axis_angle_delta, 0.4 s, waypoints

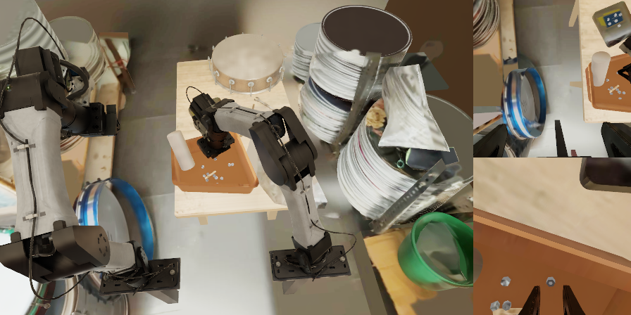R 365 17 39, 18 13 -98, 55 -84 -1, 23. L 277 274 306, 47 -1 -88, 0 -100 2, 92. Camera -174 -29 833, 54 -3 -84, -7 -100 -1

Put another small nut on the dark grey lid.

right position: -0.7 -0.3 -2.4; rotation: -0.92 -0.01 -0.40 0.9; gripper: 2.4
left position: 0.0 0.0 0.0; rotation: 0.39 -0.63 -0.68 0.1
